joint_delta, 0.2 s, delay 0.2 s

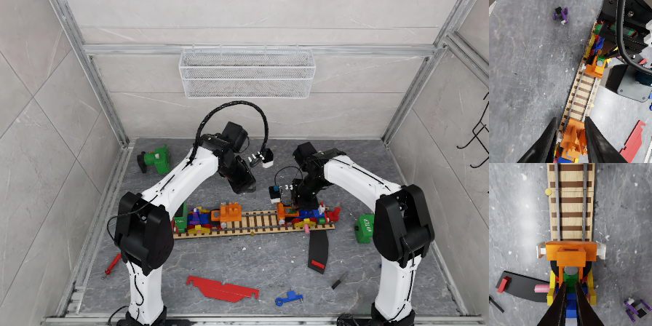R joints 24 114 90 -61 -14 -70, 347 -108 98, -2 25 -97, 100 7 0, 12. L joints -28 111 102 -59 18 34, 377 42 185, 16 -45 -88, -92 -39 3, 36. Camera -120 65 888, 64 -1 -77, 0 -100 1

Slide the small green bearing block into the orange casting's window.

R500500500500500501513 L500500500500500500499
